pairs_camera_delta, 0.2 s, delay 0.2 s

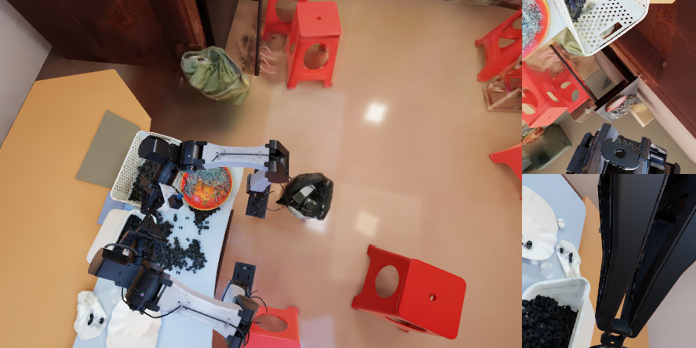R -335 106 779, -48 88 2, -56 -29 -78, 22. L -321 130 751, -19 -61 77, -74 -43 -52, 9. Camera 1115, 0 -29 -96

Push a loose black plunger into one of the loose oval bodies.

R: position x=+0 y=-1 z=+0 rotation rx=-0.1 ry=+0.0 rz=+0.1 grip=-22 | L: position x=-5 y=+1 z=+6 rotation rx=-1.0 ry=+0.8 rz=-0.8 grip=-9
